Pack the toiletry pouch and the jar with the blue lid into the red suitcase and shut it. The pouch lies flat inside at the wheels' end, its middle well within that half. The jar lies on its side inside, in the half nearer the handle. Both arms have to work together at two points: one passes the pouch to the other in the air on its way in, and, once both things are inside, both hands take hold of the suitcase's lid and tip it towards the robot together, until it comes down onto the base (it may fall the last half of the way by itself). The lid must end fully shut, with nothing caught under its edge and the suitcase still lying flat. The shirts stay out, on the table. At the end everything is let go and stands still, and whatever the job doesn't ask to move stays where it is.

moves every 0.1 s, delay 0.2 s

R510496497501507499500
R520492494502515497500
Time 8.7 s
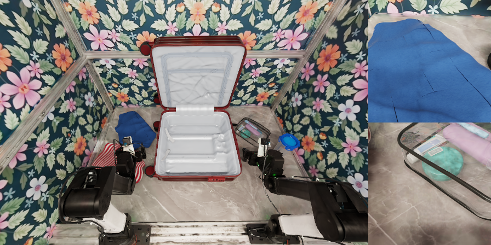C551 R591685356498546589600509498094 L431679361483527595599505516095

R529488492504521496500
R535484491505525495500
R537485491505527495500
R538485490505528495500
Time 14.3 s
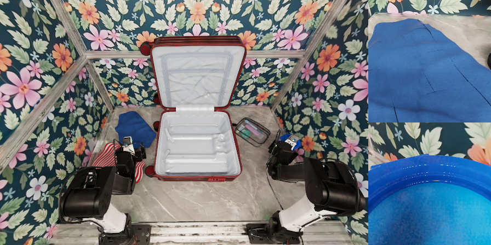C551 R635679359568531567571499429069 L431679361483527595599505516095

hold
hold
R494480500498499502490
R487461500496497504490
R475445500492494507490
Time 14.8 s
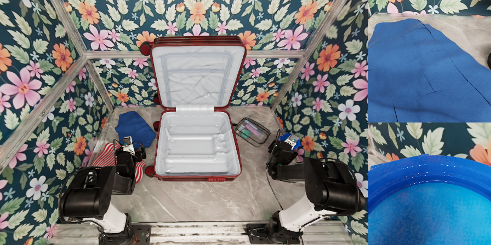C551 R635679359567531567571499430069 L431679361483527595599505516095

R464442499489491510490
R453463495480488513490
R448487488471487515490
R448508483467488515490
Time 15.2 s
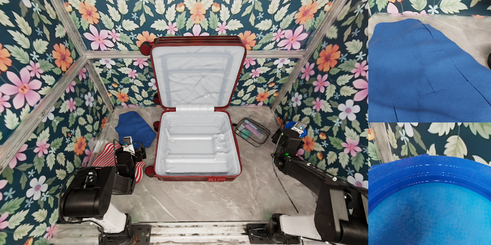C551 R629656363561531573575504434069 L431679361483527595599505516095

R449515480468489513490
R459517478473492510490
R460516480474493509490
R459515482474492508490
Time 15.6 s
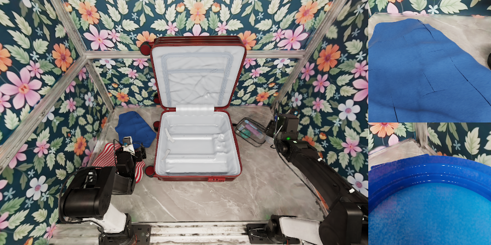C551 R613648365546552572584502445069 L431679361483527595599505516095

R462512484477493507490
R461509483478492507490
R460509481477492507490
R464508482479493506490
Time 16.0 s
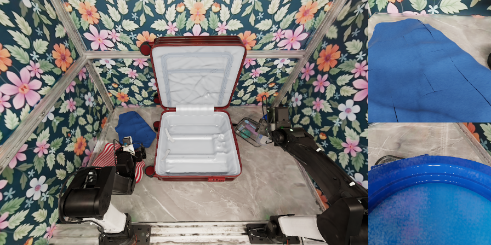C551 R601649365534568565589499454069 L431679361483527595599505516095

R462507482478493506490
R461507480477492506490
R465506480478493505490
R463507479478492505490
